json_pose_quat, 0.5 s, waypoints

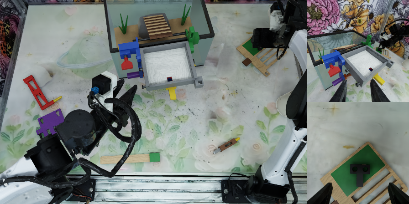R 536 -397 62, 51 1 -86, 1 -100 0, 87. L 250 82 272, 84 -51 -17, -49 -86 12, 38. Camera -1 3 844, 34 2 -94, 1 -100 -2
{"right": {"position": [0.536, -0.397, 0.062], "rotation": [0.002, -0.965, -0.003, -0.263], "gripper": 0.087}, "left": {"position": [0.250, 0.082, 0.272], "rotation": [0.209, 0.749, -0.159, 0.608], "gripper": 0.038}}

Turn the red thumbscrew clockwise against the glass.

{"right": {"position": [0.535, -0.397, 0.062]}, "left": {"position": [0.291, 0.078, 0.251], "rotation": [0.358, 0.708, 0.150, 0.590], "gripper": 0.037}}
